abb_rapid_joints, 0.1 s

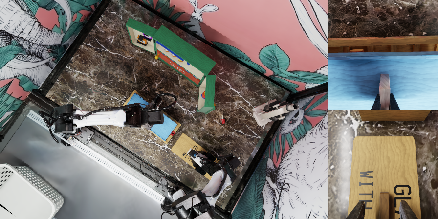R joints -24 91 45 -59 -36 -115, 208 -291 48, 5 61 -79, 100 -9 0, 40. L joints -53 106 85 -58 -8 -49, 246 3 104, 19 -7 -98, -9 -99 6, 9. Camera 203 -116 1229, 10 7 -99, 53 -85 0
T_ROB_R: MoveAbsJ [-24.4,90.7,45.1,-59.4,-36.4,-114.9], vmax, fine, tool0;
T_ROB_R: g_MoveTo 39.6;
T_ROB_L: MoveAbsJ [-53.2,106.5,85.3,-58.3,-7.7,-48.7], vmax, fine, tool0;
T_ROB_L: g_MoveTo 8.9;

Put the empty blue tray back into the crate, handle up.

T_ROB_R: g_MoveTo 40.0;
T_ROB_L: MoveAbsJ [-53.2,107.8,84.1,-58.4,-7.9,-48.7], vmax, fine, tool0;
T_ROB_L: g_MoveTo 0.0;
